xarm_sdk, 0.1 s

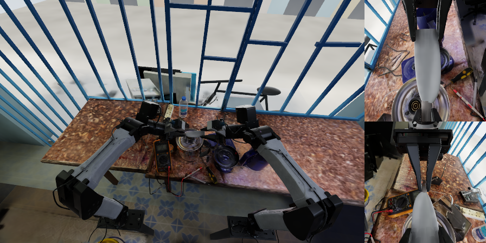R 294 -52 343, 14 92 -37, 94 -1 33, 29. L 304 42 316, 17 -87 -47, -94 -1 -33, 11. Camera -83 30 858, 65 2 -76, 6 -100 2
right.set_servo_cartesian([294.2, -52.4, 342.9, 138.6, -60.0, 126.9])
right.set_gripper_position(260)
left.set_servo_cartesian([304.2, 41.7, 315.9, -145.0, -55.1, -119.5])
left.set_gripper_position(102)

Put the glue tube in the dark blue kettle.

right.set_servo_cartesian([293.4, -52.5, 343.4, 137.8, -60.0, 127.6])
right.set_gripper_position(0)
left.set_servo_cartesian([303.8, 42.0, 316.0, -145.0, -54.9, -119.6])
left.set_gripper_position(267)
